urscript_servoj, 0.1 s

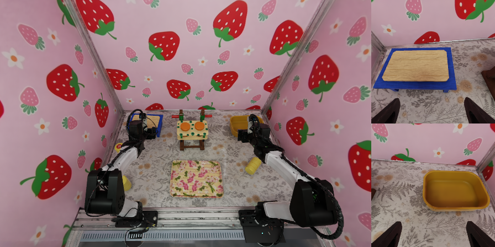R joints 4 77 47 1 5 -2, 412 -292 190, 87 -3 -49, 0 -100 8, 86. L joints -1 85 52 3 -1 4, 442 296 183, 87 -1 -50, -5 -100 -7, 87. Camera -116 63 893, 64 0 -77, -1 -100 0
servoj([0.0752, 1.3507, 0.8168, 0.0104, 0.0914, -0.0391]) # right
rq_move(22) # right
servoj([-0.0251, 1.4836, 0.9054, 0.0516, -0.0191, 0.0738]) # left
rq_move(22) # left

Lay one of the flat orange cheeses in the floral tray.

servoj([0.1511, 1.3714, 0.9299, -0.1288, 0.1234, 0.0079]) # right
rq_move(23) # right
servoj([-0.0200, 1.5301, 1.0119, -0.0863, 0.0753, 0.1725]) # left
rq_move(24) # left
